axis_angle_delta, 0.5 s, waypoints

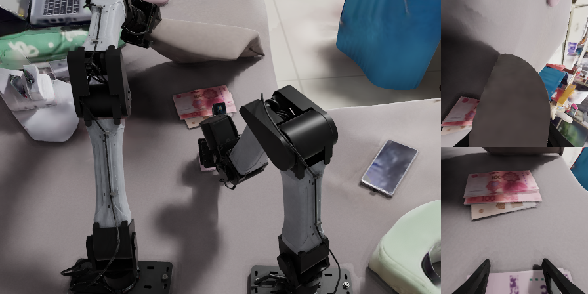R 359 -5 17, 79 12 -60, 16 -99 2, 70. L 596 179 183, 60 -34 -73, 68 -27 68, 60. Camera -373 -36 871, 65 3 -76, 4 -100 0

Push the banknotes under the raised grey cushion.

right position: -0.6 0.9 1.3; rotation: 0.47 -0.66 0.59 2.6; gripper: 7.0
left position: -0.1 0.1 -0.2; rotation: 0.18 0.92 0.35 1.4; gripper: 3.5
